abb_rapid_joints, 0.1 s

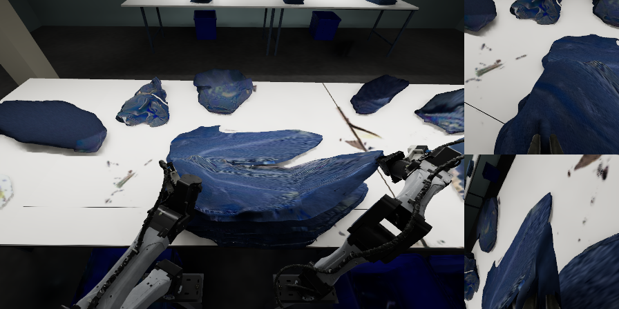R joints -53 103 96 -41 -46 19, 374 -522 278, 86 7 -51, -39 -57 -73, 9. L joints -26 49 44 -33 -44 -29, 274 231 246, 80 40 -44, 44 -90 0, 9. Camera -118 34 850, 66 -1 -75, 1 -100 1
T_ROB_R: MoveAbsJ [-53.1,103.1,96.1,-40.9,-46.3,19.1], vmax, fine, tool0;
T_ROB_R: g_MoveTo 9.0;
T_ROB_L: MoveAbsJ [-25.5,48.9,43.6,-33.3,-44.4,-29.3], vmax, fine, tool0;
T_ROB_L: g_MoveTo 9.1;

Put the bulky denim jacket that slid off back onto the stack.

T_ROB_R: MoveAbsJ [-54.0,109.0,93.2,-41.4,-49.6,18.2], vmax, fine, tool0;
T_ROB_R: g_MoveTo 0.0;
T_ROB_L: MoveAbsJ [-22.4,47.4,37.9,-31.3,-38.0,-28.0], vmax, fine, tool0;
T_ROB_L: g_MoveTo 0.0;
